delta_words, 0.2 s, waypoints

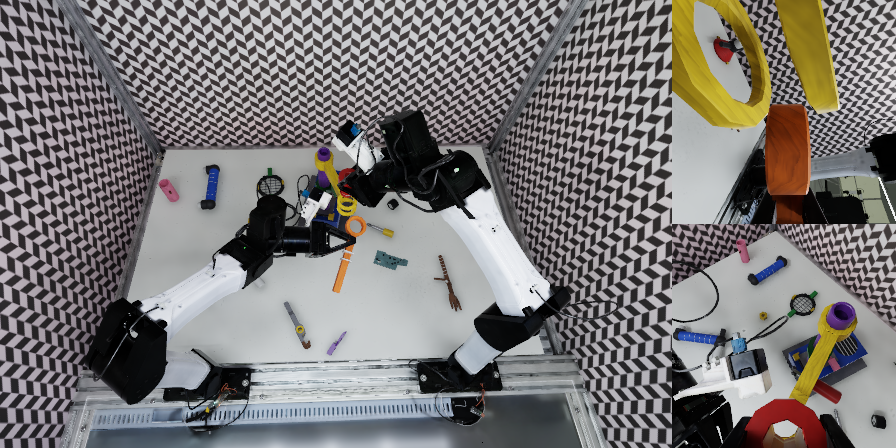R 39 572 427, -60 67 44, 59 0 81, 42. L 41 684 345, 98 18 7, 19 -93 -30, 16. Camera 943, 2 87 49, 100 -2 0

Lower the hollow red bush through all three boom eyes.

R right 1 up 2 near 1 tipaway 0 close 42 L right 1 up 8 away 4 tipaway 1 cw 1 tipright 1 close 16
